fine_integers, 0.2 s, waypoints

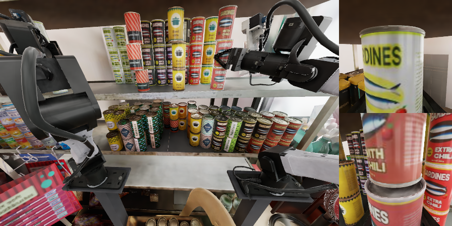R 232 -164 417, 79 60 15, 60 -80 -2, 56. L 247 543 482, 79 52 34, 55 -83 -1, 61. Camera -245 6 425, 89 7 -46, 6 -100 -4
23213,-16357,41709,-16900,-5522,-19561,5597,24664,54311,48198,-15144,-4430,-21388,6143

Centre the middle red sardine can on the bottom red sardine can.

22695,-16257,42088,-16507,-5562,-19637,9180,24456,54449,46336,-15491,-4819,-21103,9180
